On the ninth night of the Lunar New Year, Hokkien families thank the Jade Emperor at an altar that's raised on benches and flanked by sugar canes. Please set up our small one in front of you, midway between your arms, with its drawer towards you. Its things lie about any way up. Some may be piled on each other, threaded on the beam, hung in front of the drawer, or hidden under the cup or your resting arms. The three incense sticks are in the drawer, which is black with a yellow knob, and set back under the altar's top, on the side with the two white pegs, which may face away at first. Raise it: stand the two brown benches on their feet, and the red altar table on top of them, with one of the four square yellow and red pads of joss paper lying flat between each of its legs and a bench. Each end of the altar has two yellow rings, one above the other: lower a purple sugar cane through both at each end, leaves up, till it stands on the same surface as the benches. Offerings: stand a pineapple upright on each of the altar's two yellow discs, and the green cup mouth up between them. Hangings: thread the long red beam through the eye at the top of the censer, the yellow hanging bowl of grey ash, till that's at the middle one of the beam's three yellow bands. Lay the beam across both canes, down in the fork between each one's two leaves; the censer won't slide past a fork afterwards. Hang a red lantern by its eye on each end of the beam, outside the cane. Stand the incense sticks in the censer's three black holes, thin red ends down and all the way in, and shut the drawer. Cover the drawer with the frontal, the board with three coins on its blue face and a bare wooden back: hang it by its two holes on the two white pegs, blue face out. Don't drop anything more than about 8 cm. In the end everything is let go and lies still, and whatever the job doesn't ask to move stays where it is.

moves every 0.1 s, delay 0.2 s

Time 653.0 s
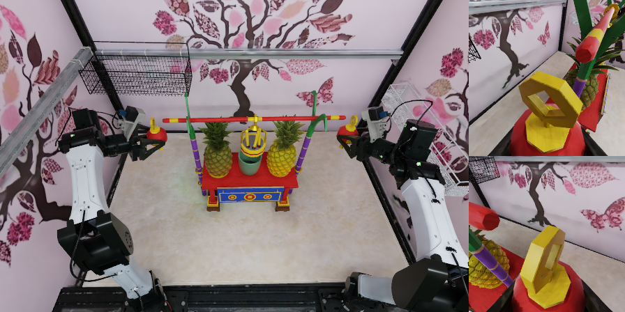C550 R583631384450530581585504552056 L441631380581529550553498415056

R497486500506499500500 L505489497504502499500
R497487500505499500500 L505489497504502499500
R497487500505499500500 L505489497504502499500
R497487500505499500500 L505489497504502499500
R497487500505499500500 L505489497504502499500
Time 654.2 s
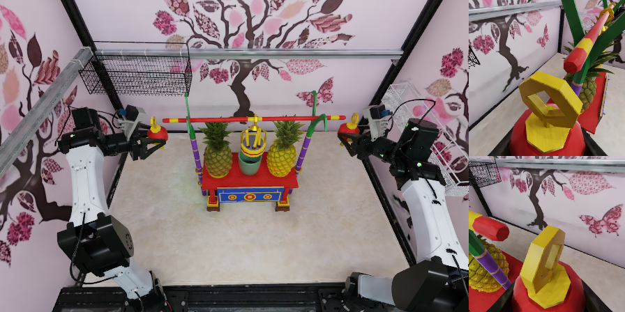C550 R582628384450526582585501552056 L442629379582528550552501415056

R498497500 L501496500
R498497500 L501496500
R498497500 L501497500
R498497500
R499497500
R499497500
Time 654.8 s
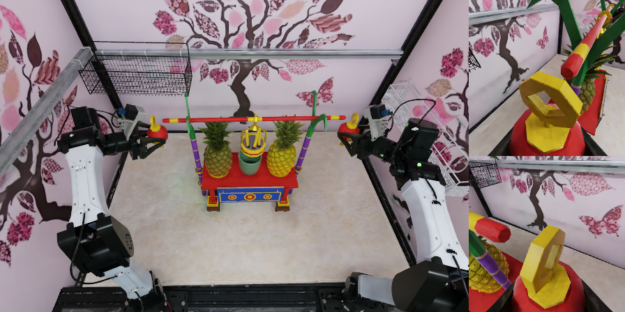C550 R582628384450526582585501552056 L442628379582527550552502414056

R499497500
R499497500
R499497500 L499502501
R499497500 L499502501
R499498500 L499502501
R499498500 L499502501
R497498500 L501502502
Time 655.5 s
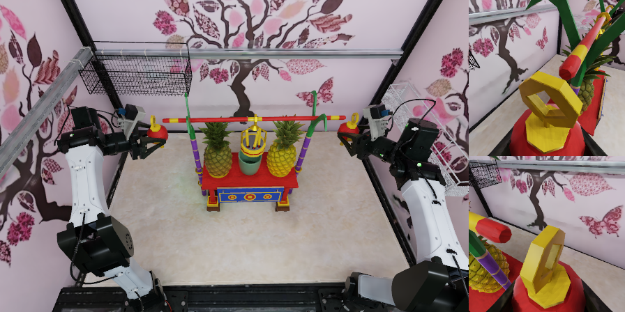C550 R582627384449526582585501552056 L443627379582527550552501414056

R495498500 L503502502
R492499500 L506502502
R492499500 L507502502
R496499500 L505503501
R497500501 L505502500
R497502501 L506501500
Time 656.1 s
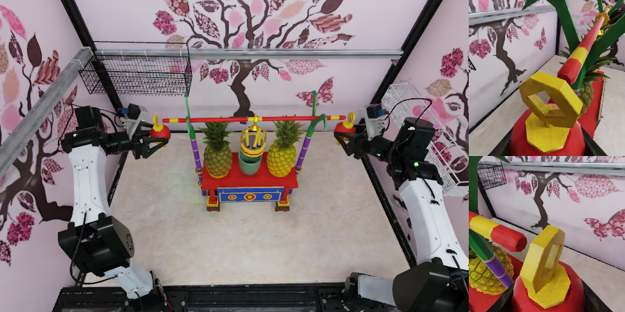C550 R578627384447525581584501555056 L445628379584526548550501413056

R497502501 L505501499
R498503501 L504502500
R500504501 L502502501500497502500
R501505501 L501504502499497502500
R502505501 L499504502499497502500
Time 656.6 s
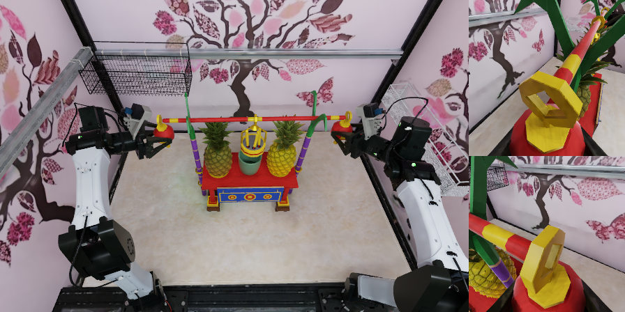C550 R576626384447524581584501555056 L448627379584525548549501413056

R503505501 L497504502499497503500
R503506501 L497505501499497503500
R502506501 L497505501500497503500
R502506501 L497504501500497503500
R502506501 L497504501500497503500
R503506501 L497504501500497503500
R503506501 L497504501500497503500
R502506500 L497504501500497503500
